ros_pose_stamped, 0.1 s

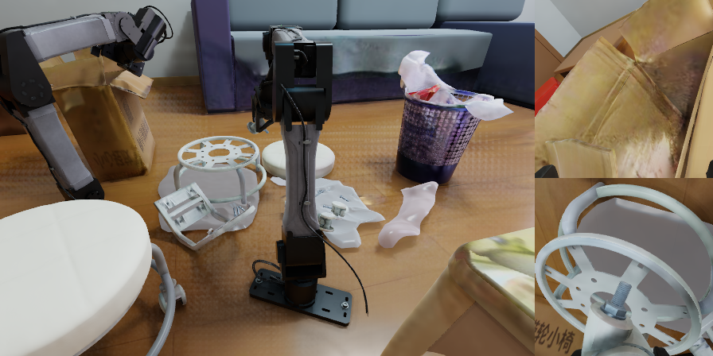R 358 -55 223, 13 42 -90, -79 -50 -35, 41. L 319 397 392, 30 94 -16, 77 -34 -55, 91. Camera -361 -340 488, 81 29 -50, 34 -94 0
right_pose: {position: {x: 0.3582, y: -0.0552, z: 0.2231}, orientation: {x: -0.864, y: 0.449, z: 0.039, w: 0.225}}
right_gripper: {position: 0.0412}
left_pose: {position: {x: 0.3188, y: 0.3974, z: 0.3918}, orientation: {x: -0.718, y: -0.250, z: -0.393, w: 0.517}}
left_gripper: {position: 0.0915}

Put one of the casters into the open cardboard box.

right_pose: {position: {x: 0.3539, y: -0.0394, z: 0.2496}, orientation: {x: -0.858, y: 0.436, z: 0.026, w: 0.269}}
right_gripper: {position: 0.0249}
left_pose: {position: {x: 0.3163, y: 0.3976, z: 0.3937}, orientation: {x: -0.714, y: -0.252, z: -0.394, w: 0.521}}
left_gripper: {position: 0.0920}
